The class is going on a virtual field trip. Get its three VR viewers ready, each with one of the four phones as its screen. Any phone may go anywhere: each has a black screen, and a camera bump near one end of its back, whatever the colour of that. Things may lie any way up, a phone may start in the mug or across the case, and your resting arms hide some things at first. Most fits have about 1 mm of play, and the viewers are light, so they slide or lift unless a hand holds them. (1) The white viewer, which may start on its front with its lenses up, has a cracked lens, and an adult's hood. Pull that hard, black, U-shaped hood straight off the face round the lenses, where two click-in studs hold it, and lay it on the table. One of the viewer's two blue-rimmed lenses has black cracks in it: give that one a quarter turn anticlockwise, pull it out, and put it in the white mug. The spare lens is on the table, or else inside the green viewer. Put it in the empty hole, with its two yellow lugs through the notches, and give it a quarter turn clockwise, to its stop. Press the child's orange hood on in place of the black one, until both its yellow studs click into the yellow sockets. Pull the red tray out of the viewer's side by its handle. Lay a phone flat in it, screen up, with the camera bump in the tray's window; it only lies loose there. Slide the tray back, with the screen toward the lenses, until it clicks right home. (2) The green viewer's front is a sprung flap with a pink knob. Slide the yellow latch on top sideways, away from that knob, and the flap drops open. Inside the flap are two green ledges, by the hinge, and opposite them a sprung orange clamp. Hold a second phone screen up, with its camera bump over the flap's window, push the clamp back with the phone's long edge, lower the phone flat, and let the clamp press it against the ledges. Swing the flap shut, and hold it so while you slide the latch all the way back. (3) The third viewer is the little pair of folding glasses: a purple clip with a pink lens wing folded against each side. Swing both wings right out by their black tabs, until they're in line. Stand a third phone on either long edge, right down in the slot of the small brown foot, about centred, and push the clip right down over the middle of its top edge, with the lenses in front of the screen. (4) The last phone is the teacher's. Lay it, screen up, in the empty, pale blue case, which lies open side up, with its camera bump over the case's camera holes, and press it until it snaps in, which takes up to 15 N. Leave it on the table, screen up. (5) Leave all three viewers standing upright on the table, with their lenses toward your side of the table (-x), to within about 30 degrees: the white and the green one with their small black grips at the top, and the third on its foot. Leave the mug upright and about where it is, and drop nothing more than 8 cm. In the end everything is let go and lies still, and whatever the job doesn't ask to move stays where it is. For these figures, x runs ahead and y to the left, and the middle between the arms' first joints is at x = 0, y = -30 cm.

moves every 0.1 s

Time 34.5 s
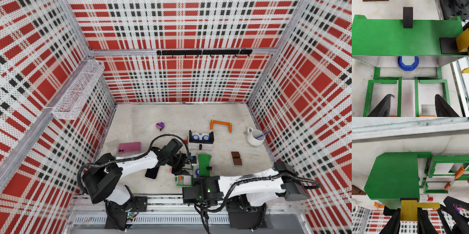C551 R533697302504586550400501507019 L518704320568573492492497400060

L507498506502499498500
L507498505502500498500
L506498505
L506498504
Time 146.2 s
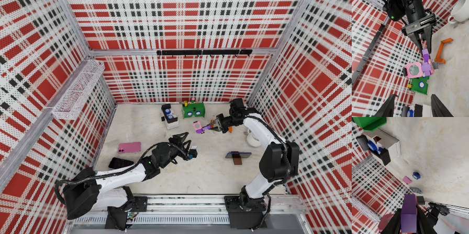C551 R546674370426565516535557426018 L516660344570506571528589465050

R475466450455508515490 L490486446536511510500
R475468448453509515490 L494487451533511509500
R476470447451509515490 L503490476522506506500
R477470448450509515490 L509495496511502504500
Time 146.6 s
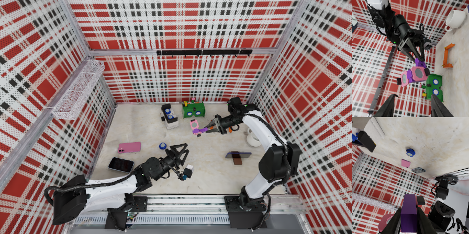C551 R539666358419558498523529407018 L514659330577493563519597487050

R478469451454508514490 L509497505505500503500
R479467454457507513490 L508497504503500502500
R484472464468505510490 L505491502504500500500
R489479473477503507490 L505490502504500500500
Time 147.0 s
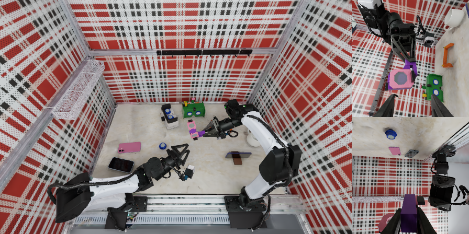C551 R533659348413547486516501401017 L515660331578494563518598488050

R494487482484502505490 L505491502503500500500
R496492486488502503490 L505492502503500501500
R497494488490501503490 L504493502
R497494488491501503490 L502496501
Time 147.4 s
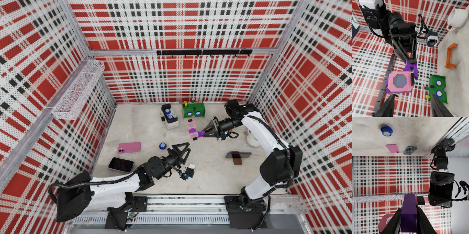C551 R533657347412546486515497401017 L516658331577492563518598490050

R498496488491500502490
R498497488491500502490
R498497490492500502490
R499498492494500501490
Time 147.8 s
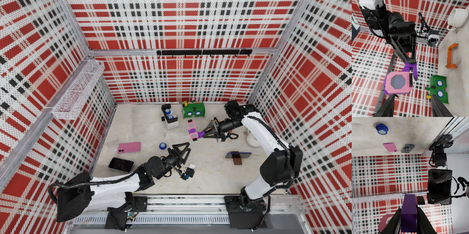C551 R532657345411543484515492401018 L516658331578492563517598491050

R499499495496500501490
R500500498
L500502500
L500502500
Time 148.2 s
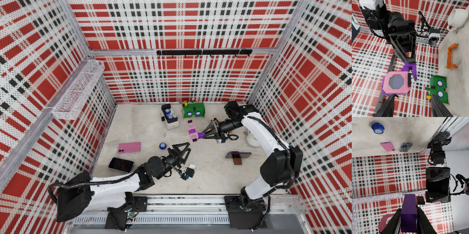C551 R532656344411542482515490402018 L516657331578492562517598491050

L500502500
L500502500
L500502500
L500502500
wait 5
L505499505
L510497510500500499500
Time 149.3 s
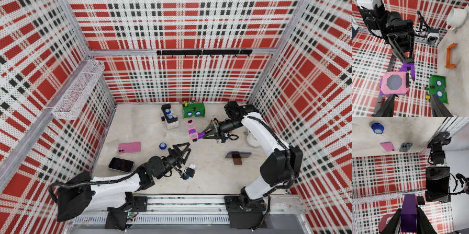C551 R532656344411542482515489402018 L517659332578494563516598490050

L516494515501499498500
L518489518502499496500
L514485514502499495500
L508482511503499494500
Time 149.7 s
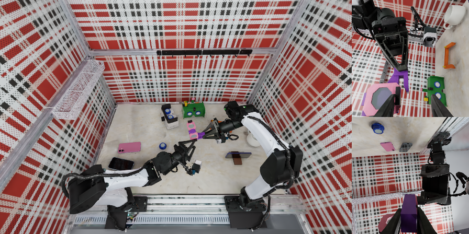C551 R532656344411542482515490402018 L523660337577496564514598489050

L502483505503500494500
L500486503502500495500
L499489502502500496500
L499489502502500496500
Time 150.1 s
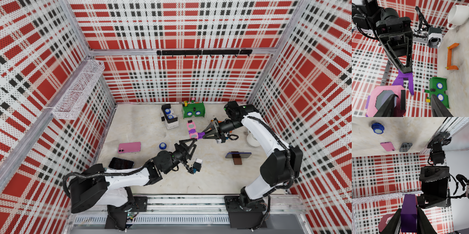C551 R532656344411542482515490402018 L523658338577495564515598490050

L499490501502500496500
L499491501502500496500
L499492501502500497500
L499494501
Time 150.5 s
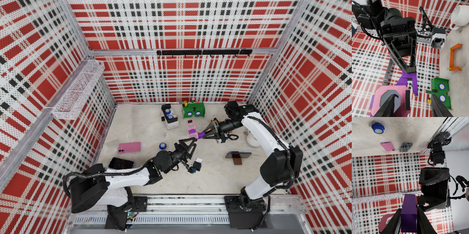C551 R532656344411542482515490402018 L523657338577492564517598491050

L500496500
L500498500
hold
hold
